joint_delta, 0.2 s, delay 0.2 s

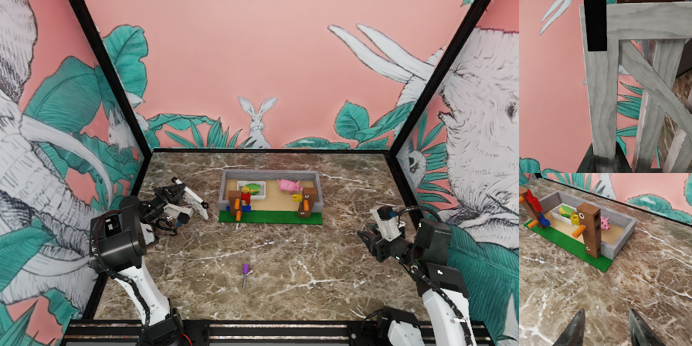R joints -13 40 35 -34 -38 -27, 245 -257 192, 73 45 -51, 52 -85 0, 42. L joints 21 113 41 75 67 89, 425 327 157, 74 -68 3, 5 1 -100, 15. Camera -106 61 884, 64 0 -77, 1 -100 1

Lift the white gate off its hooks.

R500500500500500500501 L504513498489508504485
